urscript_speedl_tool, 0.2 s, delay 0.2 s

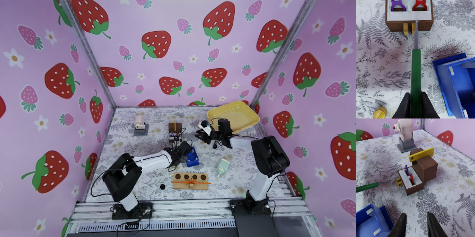R 127 795 532, -84 40 36, 40 3 91, 27. L -7 841 409, 2 84 54, 100 -2 -1, 13. Camera 911, 0 77 64, 100 0 0

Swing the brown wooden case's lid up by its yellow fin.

speedl(in_tool([0.002, 0.002, 0.003, -0.03, -0.01, 0.00]), a=5) # right
rq_move(175) # right
speedl(in_tool([0.001, 0.000, 0.001, 0.00, 0.00, 0.00]), a=5) # left
rq_move(255) # left
